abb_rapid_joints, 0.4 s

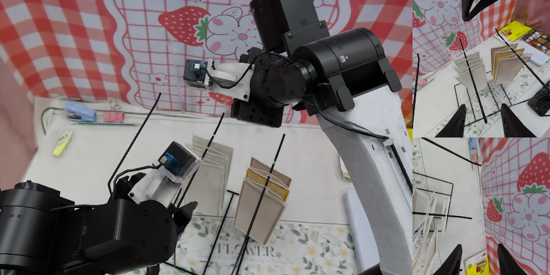R joints 28 86 113 -80 -4 -60, 295 -59 359, 49 35 -80, 87 -12 49, 48. L joints -85 56 76 -71 -39 -30, 126 25 325, 67 -43 -60, -61 -79 -11, 46. Camera -87 -29 803, 56 4 -83, 7 -100 0
T_ROB_R: MoveAbsJ [27.8,86.2,113.1,-79.9,-4.4,-59.6], vmax, fine, tool0;
T_ROB_R: g_MoveTo 48.1;
T_ROB_L: MoveAbsJ [-84.7,56.2,76.2,-70.6,-38.8,-29.9], vmax, fine, tool0;
T_ROB_L: g_MoveTo 46.3;

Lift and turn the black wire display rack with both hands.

T_ROB_R: MoveAbsJ [36.2,90.3,118.2,-77.7,-3.2,-74.9], vmax, fine, tool0;
T_ROB_R: g_MoveTo 46.4;
T_ROB_L: MoveAbsJ [-96.9,57.2,70.0,-62.1,-47.3,-31.0], vmax, fine, tool0;
T_ROB_L: g_MoveTo 46.0;
